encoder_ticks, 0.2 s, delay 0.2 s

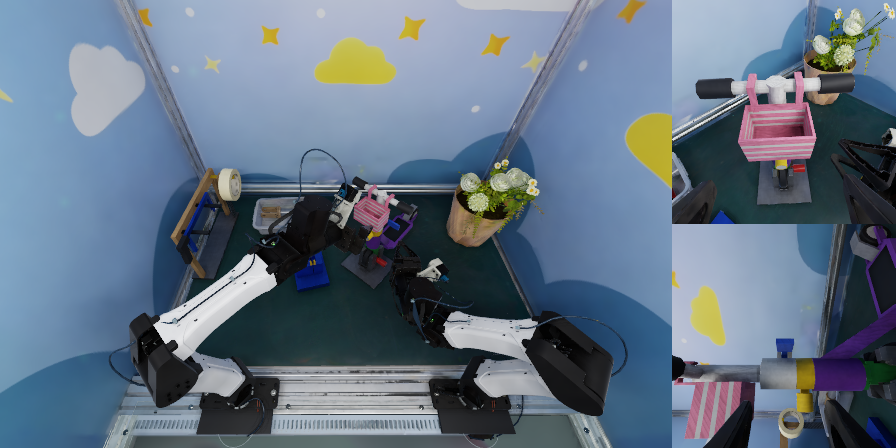R joints 49 74 24 50 46 90, 315 -128 222, 100 5 0, 0 0 -100, 50. L joints -43 79 78 -21 -2 -1, 321 7 347, 70 -61 -36, -66 -75 -1, 93. Camera -142 54 870, 65 0 -76, 0 -100 0
2605,2893,2317,2618,2570,3076,50,1553,2943,2930,1812,2025,2036,93

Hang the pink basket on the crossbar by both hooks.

2605,2893,2317,2618,2570,3076,50,1550,2923,2926,1772,2016,2033,94
